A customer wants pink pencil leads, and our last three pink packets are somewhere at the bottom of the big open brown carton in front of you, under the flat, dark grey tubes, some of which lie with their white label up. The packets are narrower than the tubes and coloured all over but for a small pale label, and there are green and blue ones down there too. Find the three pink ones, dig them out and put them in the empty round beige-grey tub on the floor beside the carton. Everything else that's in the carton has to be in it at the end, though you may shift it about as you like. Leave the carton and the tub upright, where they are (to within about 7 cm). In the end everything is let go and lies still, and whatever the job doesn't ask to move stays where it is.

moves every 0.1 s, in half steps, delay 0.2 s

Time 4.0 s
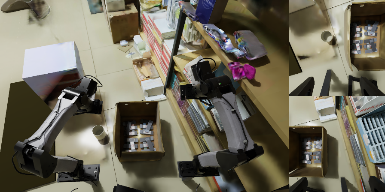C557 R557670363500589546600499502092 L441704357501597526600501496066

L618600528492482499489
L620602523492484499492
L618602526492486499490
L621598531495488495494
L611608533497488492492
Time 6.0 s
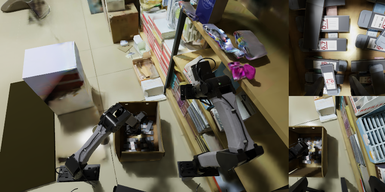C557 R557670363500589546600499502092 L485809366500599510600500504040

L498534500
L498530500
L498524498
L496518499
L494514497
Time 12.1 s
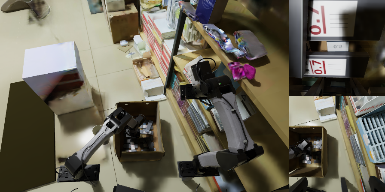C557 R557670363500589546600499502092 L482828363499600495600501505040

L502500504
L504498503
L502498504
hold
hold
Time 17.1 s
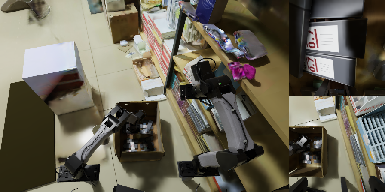C557 R557670363500589546600499502092 L483820373496600495600505506022

L533318456443488483490
L518294449452478484490
L524260469468470482490
L530244484479464480490
L529250486483460480490
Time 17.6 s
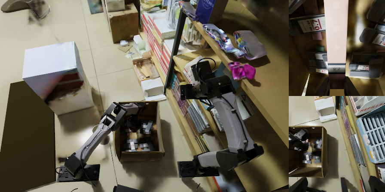C557 R557670363500589546600499502092 L485802368498595470599505509022

L519266477482456482490
L508278467478454485490
L482286466475446481490
L462288468473438477490
L427312477472426471490
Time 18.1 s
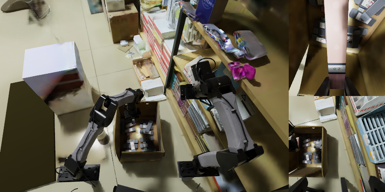C557 R557670363500589546600499502092 L486766368509594468596500529022

L406336488471420465490
L388376492471418461490
L387404500474418457490
L388422504478420452490
L393426515486420451490
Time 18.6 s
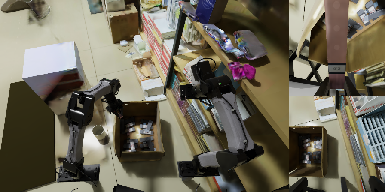C557 R557670363500589546600499502092 L459743367536587466568501573022

L396438525490422449490
L399450531492422449490
L427496529496430448490
L453540526498436448490
L493582521500452450490
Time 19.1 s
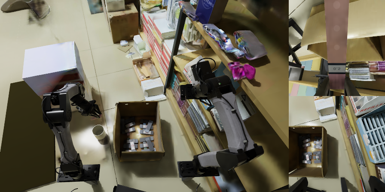C557 R557670363500589546600499502092 L430742369565574483522503597022

L517598526504462453490
L527576535513474462490
L522554544518478469490
L516520544519484477490
L513500541516486480490
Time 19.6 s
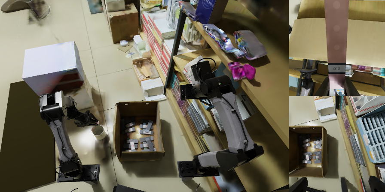C557 R557670363500589546600499502092 L428767366578562492505508600022

L513480537514486480490
L512468533510486481490
L512460531510488481490
L511458527508488481490
L513458527506488481490
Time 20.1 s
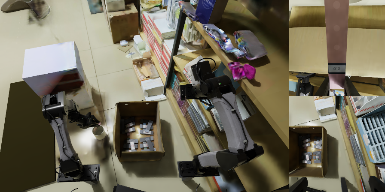C557 R557670363500589546600499502092 L428773368579561495504504600022

L513458525506488481490
L511460523506490483490
L509464521506492485490
L508468517505494489490
L506474515505496491490
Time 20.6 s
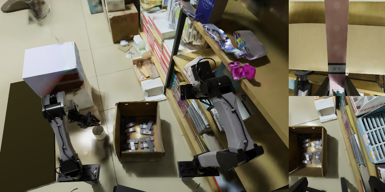C557 R557670363500589546600499502092 L429771369582558498500503600022

L503478512503498496490
L501482508
L499488506
L500494502
hold
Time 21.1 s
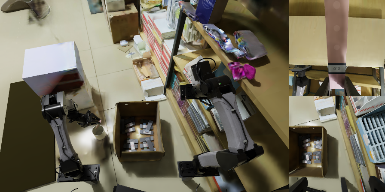C557 R557670363500589546600499502092 L430768372584554502498500600022

L501502496
L501502496
hold
hold
hold
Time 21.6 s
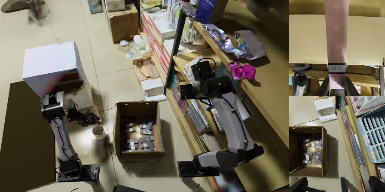C557 R557670363500589546600499502092 L430767372584554501498501600022

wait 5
L500518500
L502534502
L502566504
L501598508
L497618504
L494618499
L492610499
L490606501
L488602500504502503490
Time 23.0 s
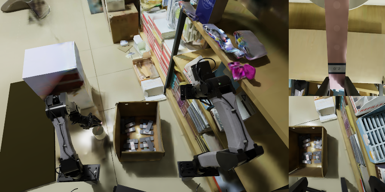C557 R557670363500589546600499502092 L430782373584554500498503600022

L487598494
L487582492
L489570489
L493552489
L493544489
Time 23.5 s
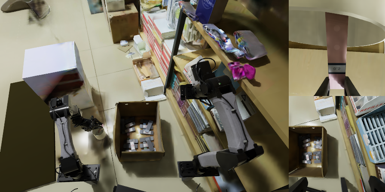C557 R557670363500589546600499502092 L429794374584554501497503600022

L494538487
L494538487
L496538484
L496538484
L496532484
L497520492
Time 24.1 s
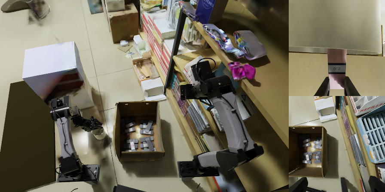C557 R557670363500589546600499502092 L428796374584554501498502600022

L498508500
hold
hold
hold
hold
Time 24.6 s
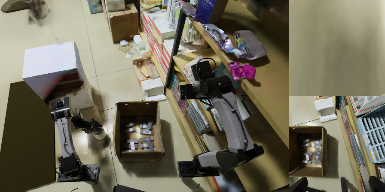C557 R557670363500589546600499502092 L428800372583555501499501600022

hold
L500498500500498498516
L500498500500498498516
L502498498500498498511
L502498500
hold
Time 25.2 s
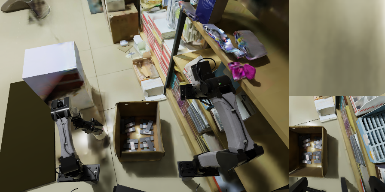C557 R557670363500589546600499502092 L428800372583555501499501600036

hold
L494468513504500500500
L487436528510500503500
L485396524508500503500
L483358522508502503500
L486336518515516510500
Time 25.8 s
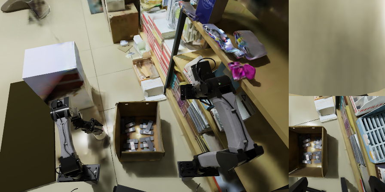C557 R557670363500589546600499502092 L427798372583555501498500600036

L493332505518532518500
L500346488522550528500
L507360475523560535500
L522374467523570541500
L526380465526572543500
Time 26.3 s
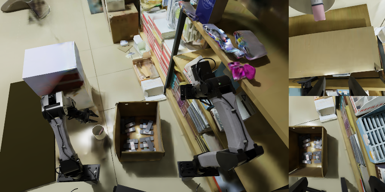C557 R557670363500589546600499502092 L424768378577564499514484598036

L536390463528572545500
L544398462530572545500
L568416461530570547500
L586432459530568547500
L612452460532566548500
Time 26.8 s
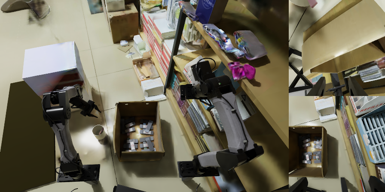C557 R557670363500589546600499502092 L431751375557581487554474580036

L625464466538562548500
L632486477542560549506
L633504487544556549506
L626532504548550546505
L620552521552548542500
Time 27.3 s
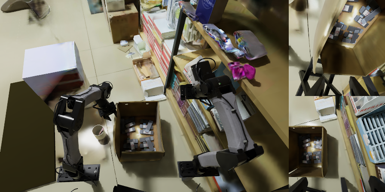C557 R557670363500589546600499502092 L459745365527595481590483540040

L588596543548536532500
L559628553543526523500
L524644562534512512500
L504650566529506504500
L496654561524504501500
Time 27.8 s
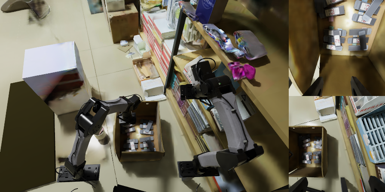C557 R557670363500589546600499502092 L479766362502600495600498507043

L490656562524502497500
L492648562522502495500
L498638563522504495500
L510614563524504495500
L520594560525504493500
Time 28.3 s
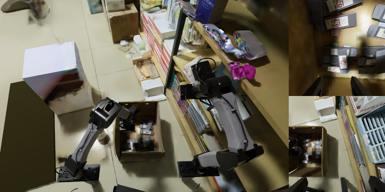C557 R557670363500589546600499502092 L474797364500600495600500508043

L519572552524504495500
L516564548520504498500
L513546543518504500500
L511534539516502500500
L506520535516502500500
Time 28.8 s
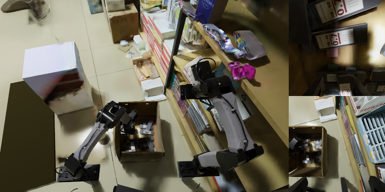C557 R557670363500589546600499502092 L475819367503600499600497507043

L506516535516502500500
L504510534514502502500
L504504532514502502500
L504500532514502502500
L502498530512502502500
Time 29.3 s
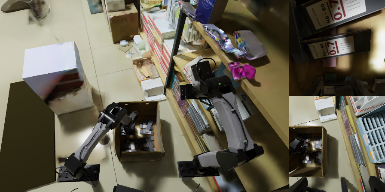C557 R557670363500589546600499502092 L475822368504600500600496506043

L501498528512502502500
L501498528512502502500
L501498526510502503500
L500500518508500503500
L499500510
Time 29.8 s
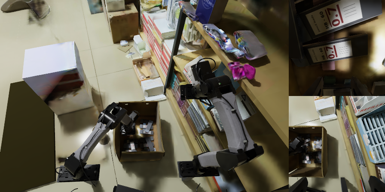C557 R557670363500589546600499502092 L476822370504600504600496506043

hold
hold
L500502496
L501502496
hold
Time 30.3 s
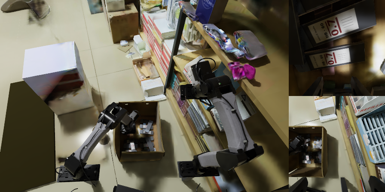C557 R557670363500589546600499502092 L475822372503600506600497505043

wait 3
L497506492498500500500
L492512487496500502500
L487520479492500503500
L485526474491500505500
L483526474491500505500
L485522476491500505500
L487516479492500503500
L488510483
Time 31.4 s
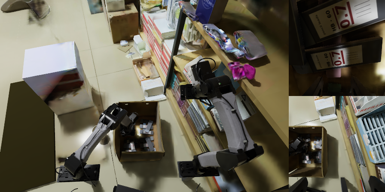C557 R557670363500589546600499502092 L473826369500600503600499506043

L492504487
L493502489
L493502489
L493502489
L493502489
L493502489
L493502489
L493502489
L493502489
L495502491
L497500492
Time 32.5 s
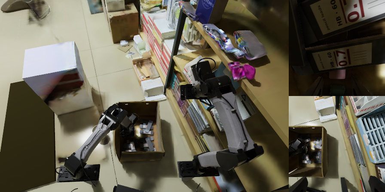C557 R557670363500589546600499502092 L472828367499600502600501506043

L499500494
L497500494
hold
hold
hold
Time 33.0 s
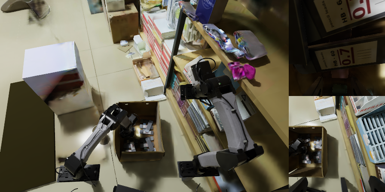C557 R557670363500589546600499502092 L471828367499600501600501506043

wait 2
L503498510506502499500
L502498520510502501500
L504496536518502502500
L508494549524500501500
L510492561530500500500
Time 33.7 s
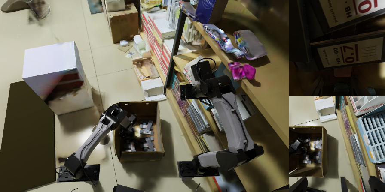C557 R557670363500589546600499502092 L471828366498600500600502505043

L511490569534500502500
L507492560531500502500
L506494550527500503500
L503498538518500502500
L501500528514500502500
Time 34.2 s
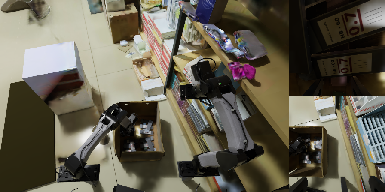C557 R557670363500589546600499502092 L471828371498599510600502506043

L500502520512500502500
L500504516510500501500
L500506512508500501500
L499506510506500501500
L500504512508500501500
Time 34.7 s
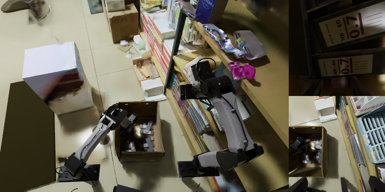C557 R557670363500589546600499502092 L471829371497599510600502506043

L502504514508500501500
L502504514508500501500
L502504514508500501500
L502504514508500501500
L502502514508500501500
L500504514508500501500
L501504512508500501500
L501504512508500501469
L502502514508500501469
L500504512508500501484
L500502512508500501492
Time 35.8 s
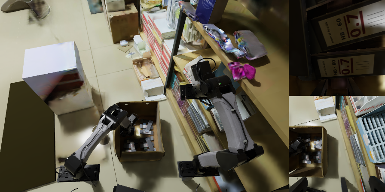C557 R557670363500589546600499502092 L471829371497599510600502506025

L500502512506500501491
L497502508506500503491
L497502508506500501490
L497502508506500501490
L497502508506500501490
L497502508
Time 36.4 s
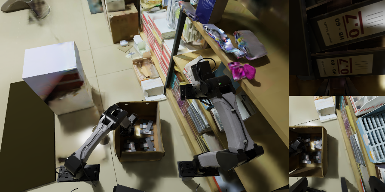C557 R557670363500589546600499502092 L471829371497599510600502506022

L497502508506500503490
L497502508506500503490
L497502508
L497502508
L515470526508500497490
L534436544507500493490
L539418537497500492490
L544402531489502489490
L541410509471500492490
L534426486455500492490
L533426474444500491490
L527424458436500492490
L521424445431500495490
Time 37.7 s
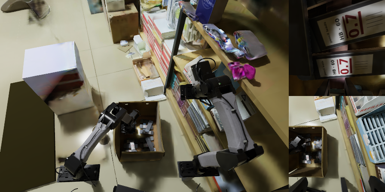C557 R557670363500589546600499502092 L475821372498600496600502505022

L516424432425500495490
L516382434431494493490
L521334443436488492490
L518296453453478492490
L527266474468470488490
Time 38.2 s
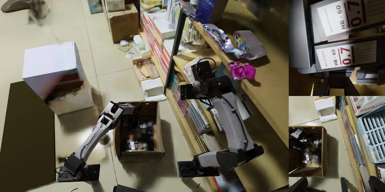C557 R557670363500589546600499502092 L479811369501595469600500505022

L531246488480464488490
L529248492484460488490
L520266483483458490490
L510280468479456495490
L486290468475446491490
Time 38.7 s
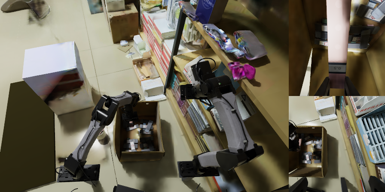C557 R557670363500589546600499502092 L482773368512591459598497521022

L468290472472438487490
L431312480469426482490
L408338489471418477490
L388378492470416471490
L385408498472416467490
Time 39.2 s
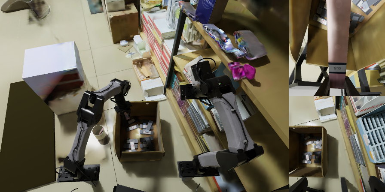C557 R557670363500589546600499502092 L471744368532586460583495555022

L386428508475418463490
L387436518483420462490
L392454524485420460490
L395466527487422459490
L425512526491430457490
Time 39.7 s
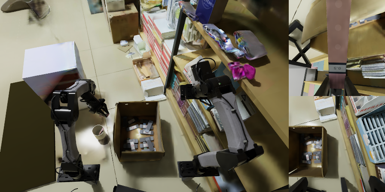C557 R557670363500589546600499502092 L441740369562574472541501591022

L451556524494438454490
L490598517495454456490
L512612519499464460490
L519588526506474469490
L516564532511480476490
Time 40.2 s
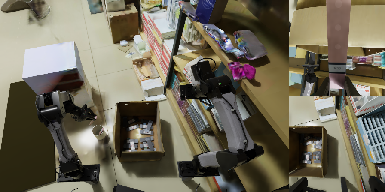C557 R557670363500589546600499502092 L427754369579560491508505600022

L512532535512484480490
L510512529508486483490
L507490525504488485490
L507476523504490485490
L507468523502490486490
